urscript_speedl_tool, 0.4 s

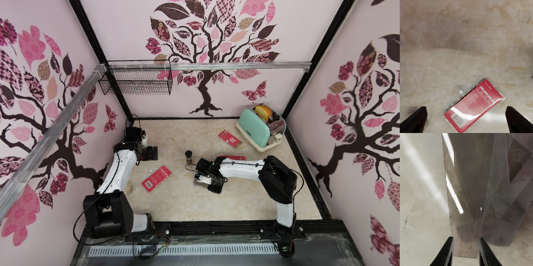R 83 853 331, 5 100 2, 36 -3 93, 29. L -282 716 451, -4 89 45, 100 -1 9, 92. Camera 881, 0 76 64, 100 1 0

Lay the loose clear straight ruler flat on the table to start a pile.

speedl(in_tool([0.000, 0.000, 0.002, 0.00, 0.01, 0.00]), a=5) # right
rq_move(187) # right
speedl(in_tool([0.000, 0.000, 0.000, 0.00, 0.00, 0.00]), a=5) # left
rq_move(0) # left
